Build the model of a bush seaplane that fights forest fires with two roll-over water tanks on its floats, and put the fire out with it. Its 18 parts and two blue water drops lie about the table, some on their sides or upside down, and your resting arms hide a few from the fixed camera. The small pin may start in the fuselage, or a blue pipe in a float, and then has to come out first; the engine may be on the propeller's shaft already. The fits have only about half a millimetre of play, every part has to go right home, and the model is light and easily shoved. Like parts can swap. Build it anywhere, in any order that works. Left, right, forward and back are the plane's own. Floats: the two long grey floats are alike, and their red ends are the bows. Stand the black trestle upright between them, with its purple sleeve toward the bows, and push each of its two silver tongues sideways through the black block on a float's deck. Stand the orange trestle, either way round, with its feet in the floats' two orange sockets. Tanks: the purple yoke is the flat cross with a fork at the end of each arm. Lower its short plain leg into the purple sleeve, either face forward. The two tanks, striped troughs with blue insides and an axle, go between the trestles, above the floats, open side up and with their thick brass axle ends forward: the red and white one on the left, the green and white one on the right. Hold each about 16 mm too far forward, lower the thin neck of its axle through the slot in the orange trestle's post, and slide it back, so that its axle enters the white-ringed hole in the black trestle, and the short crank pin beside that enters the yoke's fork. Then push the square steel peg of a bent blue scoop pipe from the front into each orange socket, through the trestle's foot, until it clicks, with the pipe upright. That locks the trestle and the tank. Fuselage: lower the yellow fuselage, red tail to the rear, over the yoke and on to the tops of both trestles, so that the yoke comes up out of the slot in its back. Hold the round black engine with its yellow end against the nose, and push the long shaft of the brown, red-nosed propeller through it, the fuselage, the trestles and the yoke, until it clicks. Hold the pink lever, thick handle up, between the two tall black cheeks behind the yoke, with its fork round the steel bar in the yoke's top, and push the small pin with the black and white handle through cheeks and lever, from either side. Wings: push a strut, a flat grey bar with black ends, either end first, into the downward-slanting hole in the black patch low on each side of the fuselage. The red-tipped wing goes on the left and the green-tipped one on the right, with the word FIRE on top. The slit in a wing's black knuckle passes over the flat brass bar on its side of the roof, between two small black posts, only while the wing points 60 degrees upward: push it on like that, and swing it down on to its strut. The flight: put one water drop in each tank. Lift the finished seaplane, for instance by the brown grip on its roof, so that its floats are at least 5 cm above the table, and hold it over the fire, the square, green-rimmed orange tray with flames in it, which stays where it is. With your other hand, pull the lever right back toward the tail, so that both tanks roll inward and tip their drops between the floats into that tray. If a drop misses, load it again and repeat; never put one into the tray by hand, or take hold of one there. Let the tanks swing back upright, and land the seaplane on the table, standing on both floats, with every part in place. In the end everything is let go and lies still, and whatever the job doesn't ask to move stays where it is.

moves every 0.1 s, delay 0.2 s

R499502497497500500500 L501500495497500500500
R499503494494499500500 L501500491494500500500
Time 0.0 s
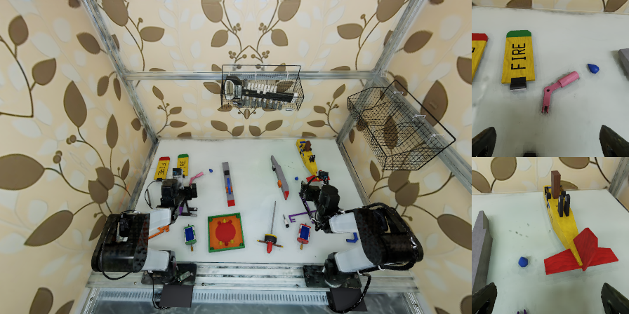C550 R588695375509537593599502490095 L437697377504554584600494499095

R498495490491499500500 L502488486491500501500
R497485488491499500500 L502474484490500501500
R497475488490499500500 L501462482490500501500
R497474486488499500500 L500461478487500501500
R496479481484499500500 L500472467481500502500
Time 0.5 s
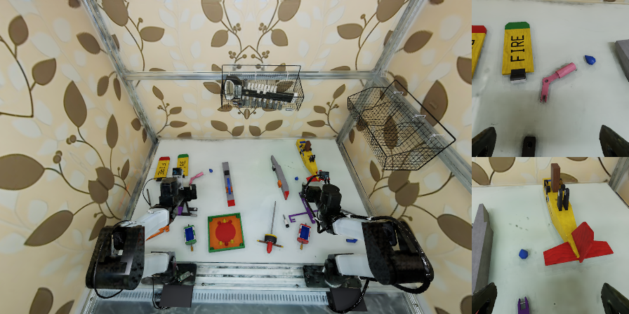C550 R588690372508542590600501490095 L438691373505560580600495498095

R496484475482499501500 L502480459477500502500
R495491470478498501500 L502485452474500503500
R495495465477498501500 L501486448473499503500
R495500471480498501500 L499492457478499503500
R495500469480498502500 L499490456479499503500
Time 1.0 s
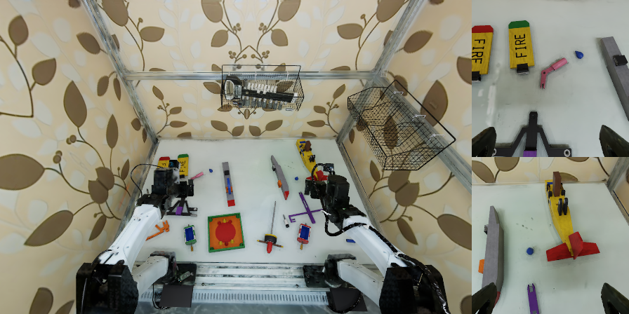C550 R587680367507554584600500491095 L439678364505572569600496497095

R495497467479499502500 L499487454478499503500
R495492471483499502500 L499483460482499502500
R494485467482499502500 L499477461483498502500
R494486461479498501500 L500479457481498503500
R495489468482499501500 L500483465484499503500
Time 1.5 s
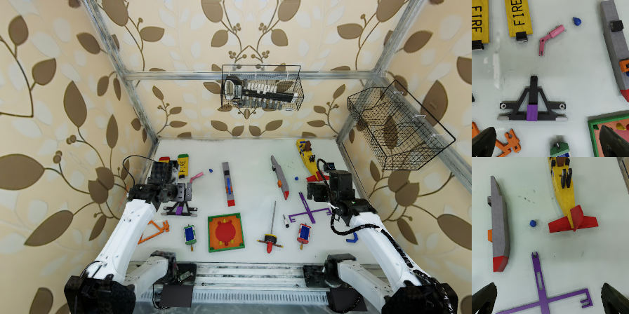C550 R586677358505571570600499493095 L440672351503586551600498496095

R496490467481499501500 L499487475488499502500
R496494466480499501500 L497493481491498502500
R496491467481499501500 L498492487494498502500
R495489470484499502500 L498492492497499501500
R496491473486499502500 L498493495
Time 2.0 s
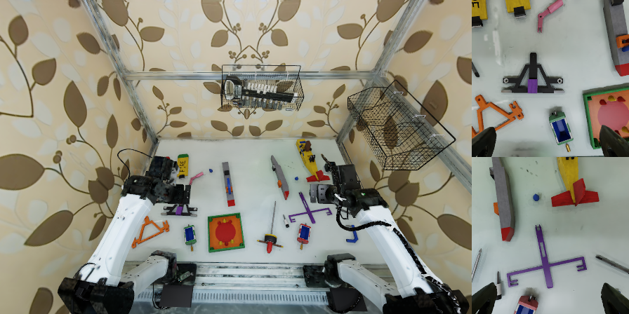C550 R584671349504584555600498496095 L441666343502592539600500496095

R497493477487499501500 L497495496
R497493481489499501500 L498495497
R497493483491499501500 L498495498
R497494486493500501500 L499494498
R497492489495500501500 L499494498
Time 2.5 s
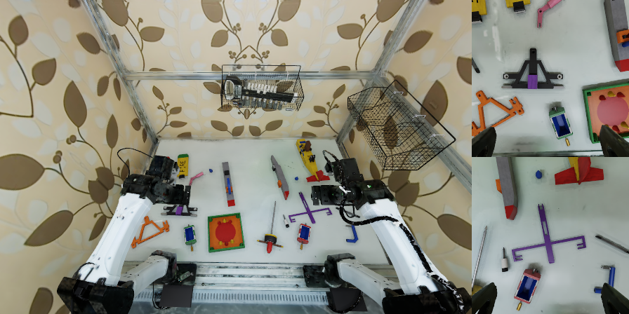C550 R583668341502591541600499498095 L441665342502593537600500496095

R497490492496500501500 L499494498
R497489494497500501500 L498494498
R497492495 L498494498
R498495495 L498495499
R498497496 L498497499
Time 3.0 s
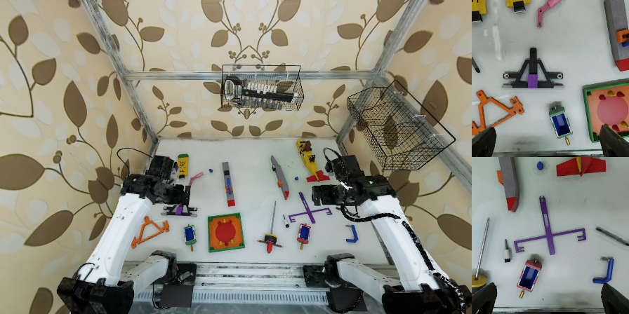C550 R583665340502593537600499498095 L441665342502593537600500496095

R499496497 L498497499
R499496497 L499496499
R498495497 L499496499
R498495498 L499496499
R499495498 L498497499
R499495498 L499497499
R499495498 L499497499
R499495498 L499497499
R499495498 L498497499
R499495498 L498497500
R499496498 L499498500
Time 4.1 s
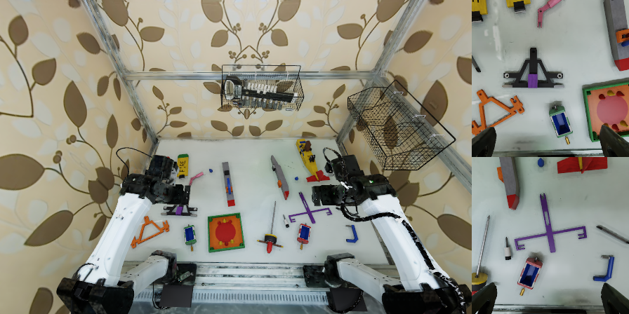C550 R583665339502593536600499498095 L441665341502593536600500496095

R499498498 L499498500
L499498500
L499498500
L499498500
L499498500
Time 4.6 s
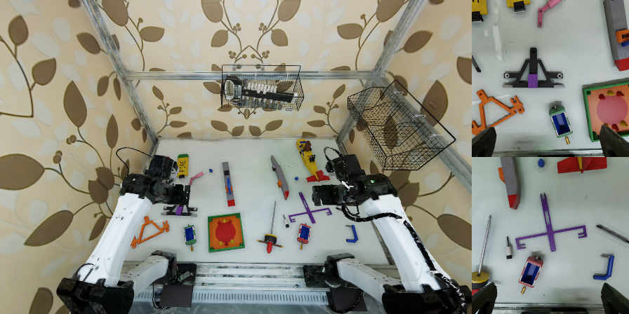C550 R583664339501593536600499498095 L441665341502593536600500496095

R492502503503498501493 L501497508501498500495
R485504507505496502493 L504496517501497500495
R473509511509493504488 L508497530501495500491
R467515514512492505492 L513497540502495500494
R464516516513492505495 L514497543503495500500
R463513519515493506492 L515499544503495500494
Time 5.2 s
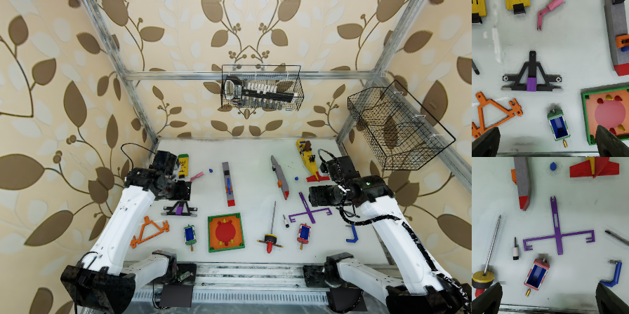C550 R577666339497592539600501505083 L443665346501594534600500498087

R462511522516493507492 L516501544503494499494
R462511524517493507500 L518503545503494499500
R473506521514496505500 L513501533503495500500
R472505522515496505493 L514503532503496500495
R469506522516495505493 L515505533503496500495
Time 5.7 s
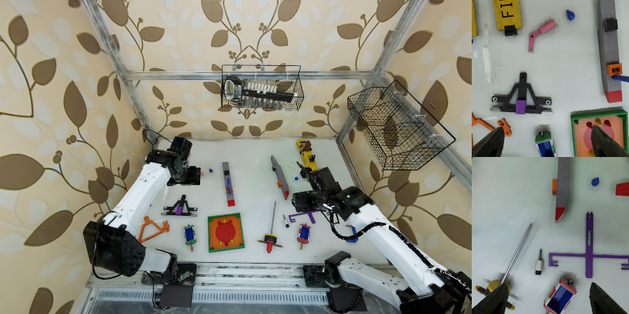C550 R560674342482586548597508522074 L451667364500594533600500502080

R463513521516493505500 L519509539503496500500
R472509519513495504500 L515508531502496500500
R472506521514496505492 L516510529503496500495
R469505523516495506492 L517510530503495500495
R462509521516492507500 L522514536503495500500
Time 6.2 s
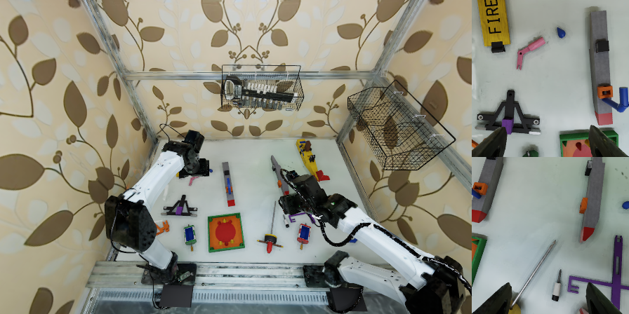C550 R548678346473578556594510533064 L457671374499594533600500505073

R472507518514495505500 L516512529502496500500
R472503519515494506494 L516515527502496500495
R469501520516493506494 L517515526502496500495
R464506520517492506500 L523519531503496500500
R472504516514494504500 L518517524502497501500
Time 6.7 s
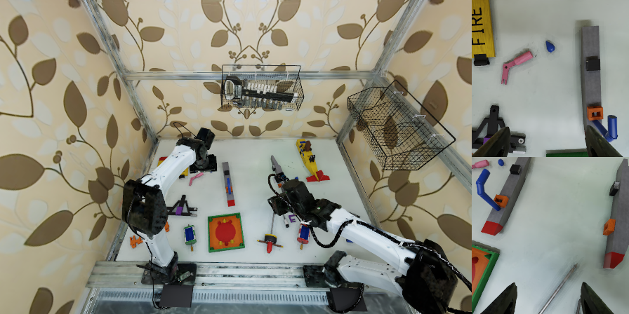C550 R537683350463571560590511542056 L464677383498594533600499508068

R473501516515494505493 L518519523502496501495
R471498517516493506493 L518520524502496501495
R467503517517492506500 L523524528503496500500
R475502513514494505500 L518521521502497501500
R473500513514493506493 L517523518501497501500
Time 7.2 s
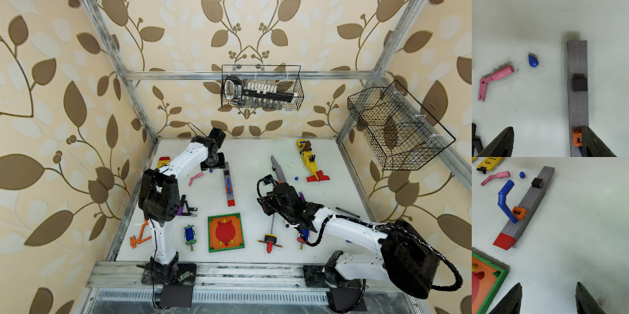C550 R524689354453562563584510553048 L474686393497594533599499511062

R469497514516492507493 L518523520502496501500
R463503514516490507500 L522528524503496500500
R473500510514492506500 L516524517502497501500
R471497511515491507494 L511524513
R466495513516491508494 L508522514
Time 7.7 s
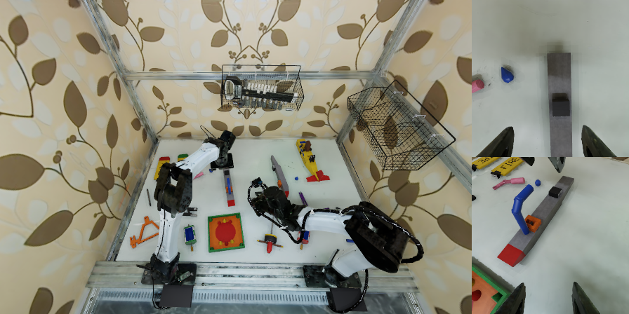C550 R514695358446554564579507560042 L481696399497594533599499513062

R462501512516490508500 L508523516502498501500
R470495510514492507500 L507520512
R474486512514493508500 L503516508
R476482514513495508500 L500509506
R477488514511495507500 L499506507
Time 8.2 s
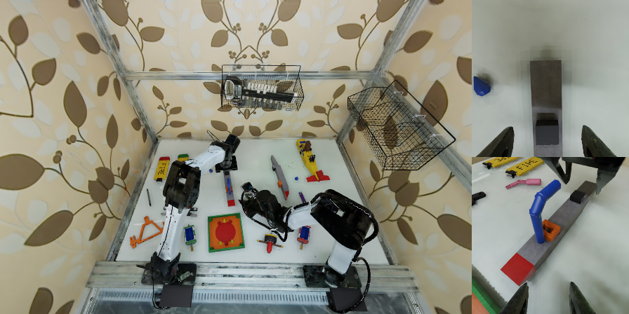C550 R504701360438547563573504569036 L484704403496594533599499514062

R482495510509496504500 L498508506
R485496507507496503500 L497509505
R487495506507497503500 L497510504
R490493505506498503500 L497509503
R492495504506498503500 L497508502
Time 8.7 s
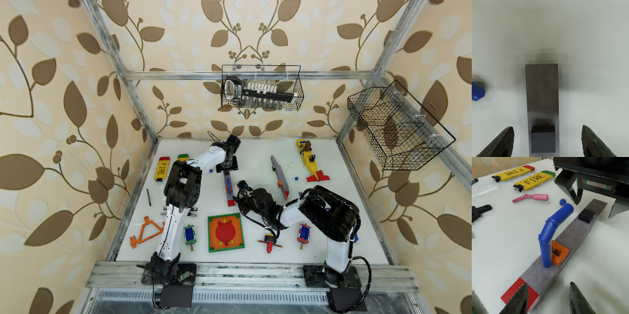C550 R497701364434540563570502572036 L485705404497594534599499514062

R493496505505499502500 L497508501499499502500
R492498507505499502500 L497508500
R493498507504499502500 L497508500499499502500
R495497505504499502500 L497507500
R497496503504499502500 L497507500
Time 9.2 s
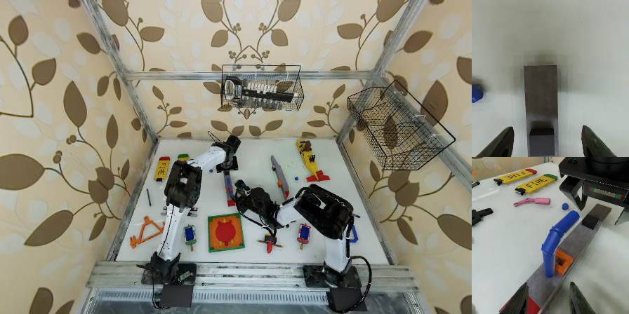C550 R494701366433538563569502573036 L485706404497594534599498514062

R498495503504499502500 L497507500
R498495503504499501500 L497507500
R499496503504500501500 L497507500
R499496503504500501500 L497507500
R500497502504500501500 L497506500
R500497502504500501500 L498505500
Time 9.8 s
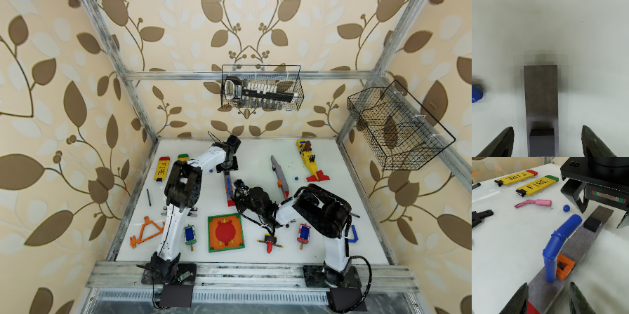C550 R494701366432538563568502573036 L485706404496594534599499514062

R500497502504500501500 L499502500
R500497502504500501500
R500497502504500501500
R500498502503500501500
hold
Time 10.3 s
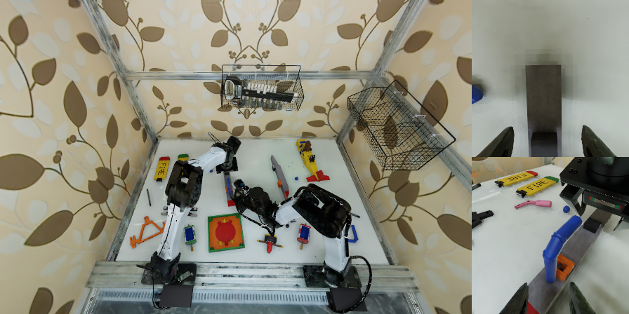C550 R493700366432537563568501573036 L485707404495594534599500515062

hold
hold
hold
R502502500
R502502499
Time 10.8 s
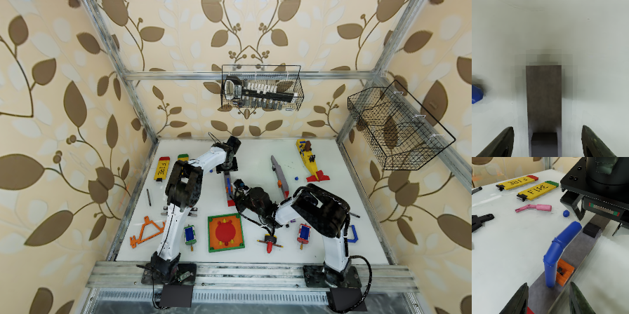C550 R493700367431535564568501573036 L485707404495594534599500515062

R502502499
R500503501 L499502501
R498503503 L498504502
R495504505500501500500 L497509503499499500500
R492502508 L497513503
R491499509 L496513503
R491496509 L496510504
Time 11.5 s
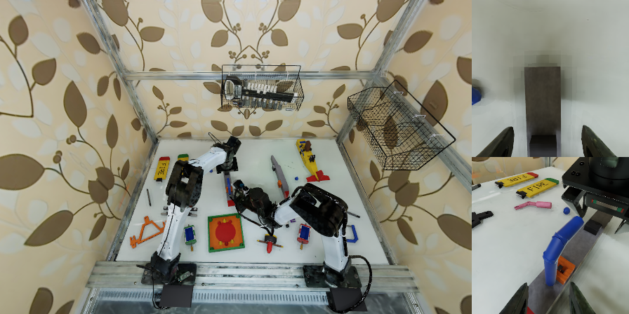C550 R493702367431536563568500573036 L485708404495594534599500515062

R492497508 L496508505
R492498508501502502500 L495509504
R494499507 L495509503
R495499506 L495509502499499499500
R495497506 L495509500
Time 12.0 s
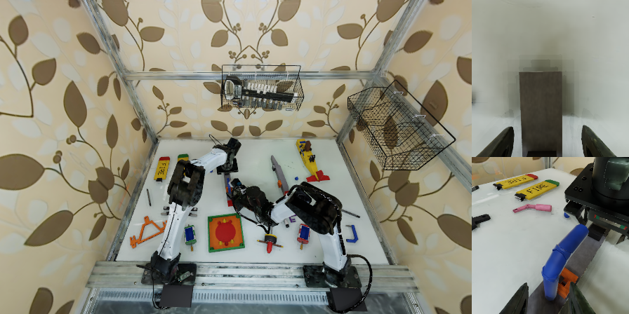C550 R490703370431535564568500573036 L485712406495594534599500515062

R495495506 L495508499
R496495505 L495507498
R498495504 L496506498
R498496503 L496505498
R498496503 L496505498
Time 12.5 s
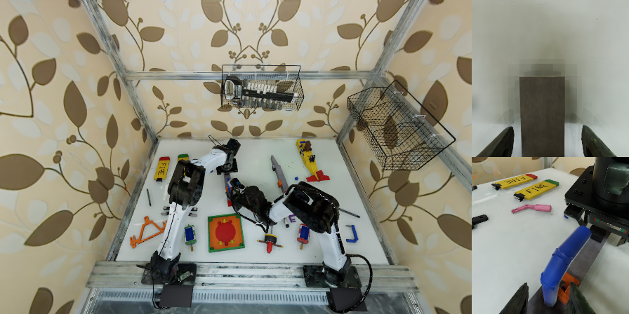C550 R489703371431535564568500573036 L484713406495594534599500516062

R498496503 L496505498
R498496503 L496505498
R498496503 L496505498
R498496502 L496505498
R499498501 L497505498
L499505497
L501503498
L502501498
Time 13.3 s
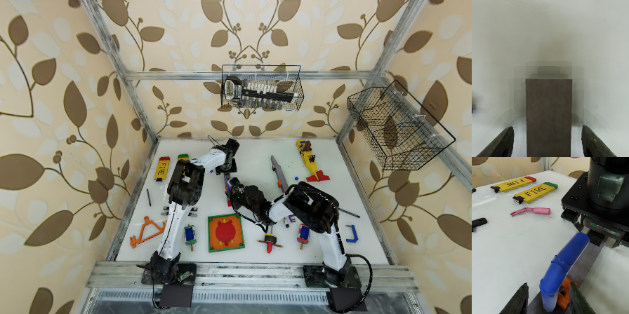C550 R488702371432534565569500573036 L483714406494594534599500517062

L502501499
L502500499
L502500499
L502500499
L502500499
L502500499
L502500499
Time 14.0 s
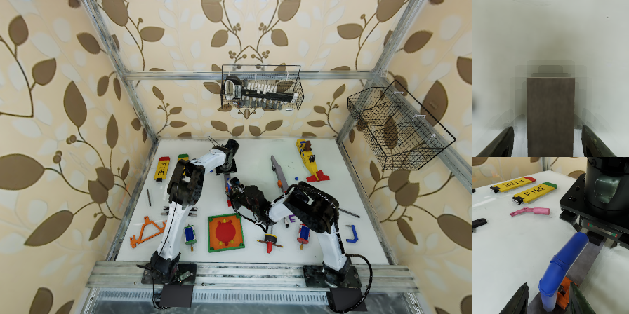C550 R488702371432534565569501572036 L483714406495594533599500517062

hold
hold
hold
R500500500500500500464 L500500499499500501460
R500500500500500499464 L500500499499500501460
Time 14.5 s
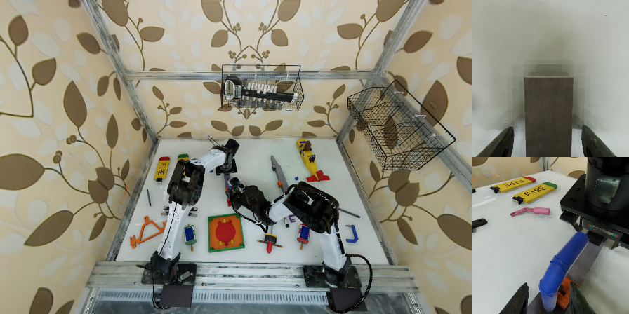C550 R488702371432534565569501572036 L483714406495594533599499516062

R500500500500500499485 L500500499499500500460
R501500501500500499489 L500499500500500500467
R501500501500500499489 L500499500500500500467
R501500501500500499489 L500499500500500500467
hold
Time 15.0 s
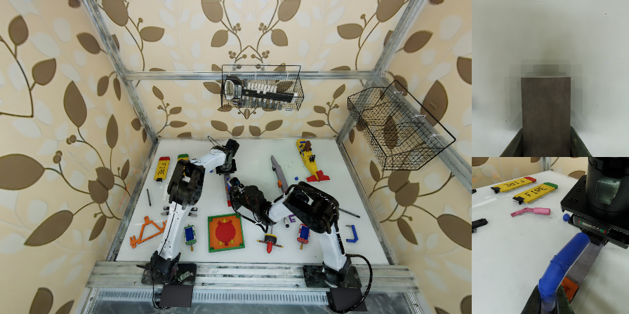C550 R488702371432534565569501572011 L483714406495594533599499516034

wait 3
R501500499
R501500497
R502500494
R502500490
R503500487
R503500484
R504500481
R504501479
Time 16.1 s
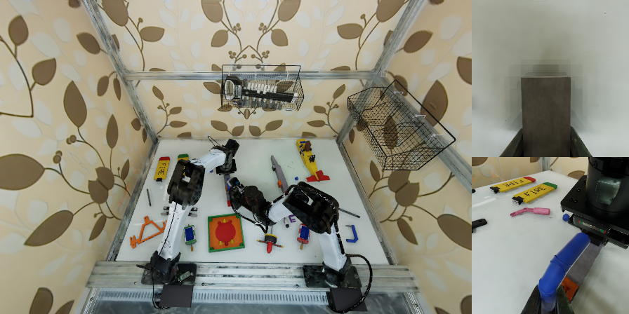C550 R488702371432533566570500572011 L484714406496595532599499515034

R504501477 L497499503
R503502476 L495499504
R502502477 L494499506502498501490
R500502476499497500490 L492499508502497501490
R500502475499497500490 L490499509503497501490
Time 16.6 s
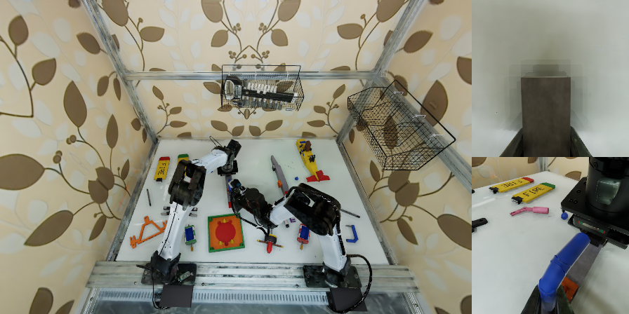C550 R490701369434533567571500570011 L486715404497595530599499513034

R499502475499496499490 L490499510503496501490
R499502475498496499490 L489499512504496501490
R498503474498495499490 L488499513504496501490
R498503475498495499490 L487499514504496501490
R498503476498495499490 L487499515505495501490
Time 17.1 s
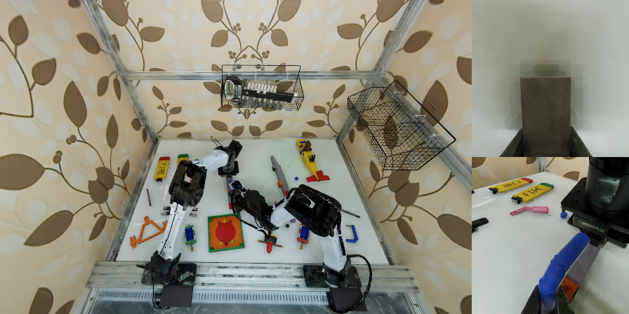C550 R491701367435532568572500569011 L487715402497596529599500512034

R498503477499495499490 L486498516505495501490
R498503477499495499490 L486498516505495501490
R497503477499495499490 L486499516505495501490
R497503478499495499490 L486499517506495501490
R497503479499494499490 L485499517506495501490
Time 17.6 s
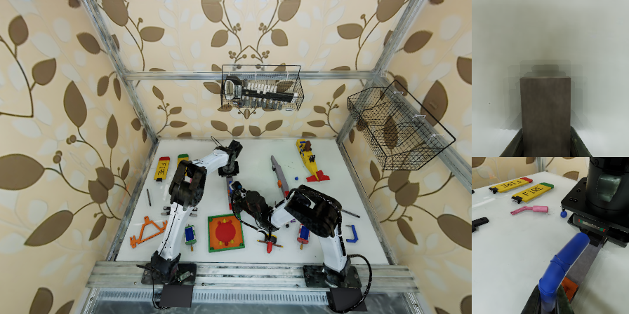C550 R491701367435532569573500569011 L487715401497596528599500511034

R497503478498494499490 L485498517506495501490
R497503479498495499490 L485499517506495501490
R497503479498495499490 L486499517506495501490
R497503479499494499490 L485499517506495501490
R497503479499494499490 L485498517506495501490
R497503478498494499490 L485499517506495501490
R497503479498495499490 L485499517506495501490
R497503479498494499490 L486499517506495501490
R500500500500500500490 L485499517506495501490
L485499517506495501490
L485499517506495501490
R499500498 L486499517506495502490
R500500498 L486499516506495502490
R500500497 L487498516506495502490
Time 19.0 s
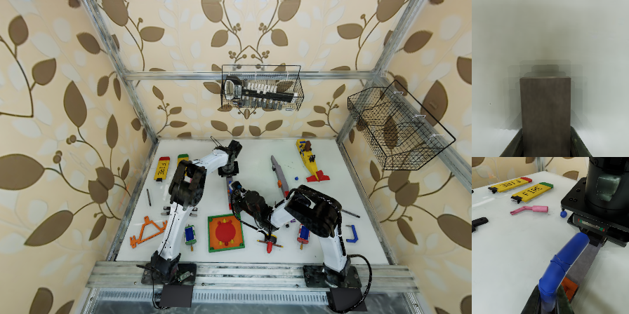C550 R490701367435533569573500568011 L487715401498596527599499512034

R500500497 L487498516506495502490
R500500497 L490499512505497501490
R500500497 L493499509503498501490
R500500497 L495499507503498501490
R500500497 L497499505502499501490
R500500497 L499500503
R500500497 L501500501501500501490
R500500498
R500500498500500500523 L502500500500500500490
R500500498500500500523 L503500499
R500500499500500500519 L503500499
R500498502 L504500498
R500497503 L505500497
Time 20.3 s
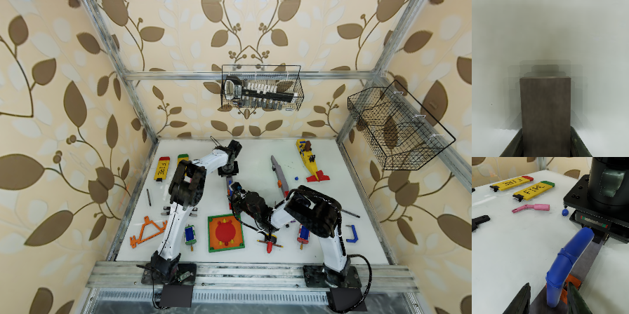C550 R490702366435533568572500569033 L487715402497596528599499513034

R501497503 L506500496
R501498503 L506500496
R501497503 L506500496499503500490
R501497503 L505500496499503500490
R500498503 L506500496499503500490
R500497503 L506500496499503500490
R500497503 L506500496499503500490
R500497503 L505500496499503500490
R501498503 L505500496499503500490
R500498503 L505500496
R500497503 L505500496
R500498503 L505500496
R500498502 L505500496
R500499501 L504500496
R500500500 L503500497
L502500497
L502500497
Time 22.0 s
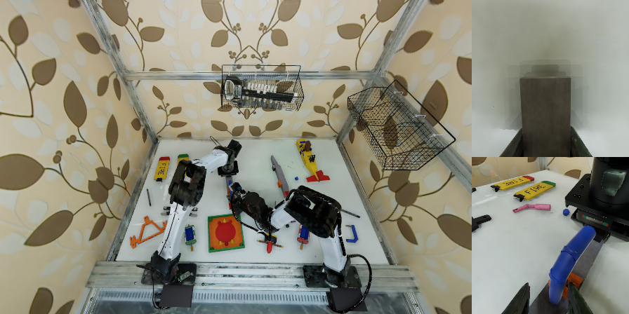C550 R490702365435533568572500569033 L486714402497596528599499513034

R501501502 L502500497
R502501502 L502500497
R502501502 L503500497
R502501502 L503500497
R501501502 L502500497
R501501502 L502500497
R501501502 L502500497
R501501502 L502500497
R501501502 L502500497
R501501502 L502500497
R501501502 L502500497
R501501502 L502500497
L501500498
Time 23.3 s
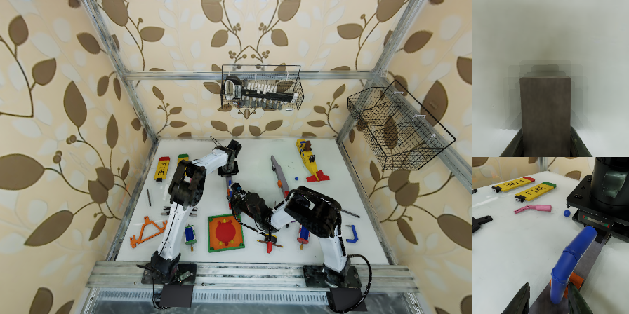C550 R490702365435532568572500569033 L486715402497596528599499512034

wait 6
R502501502499504499500
R504502503499508499500
R505502504499514499500
R504502502498518499500
R503503501498520499500
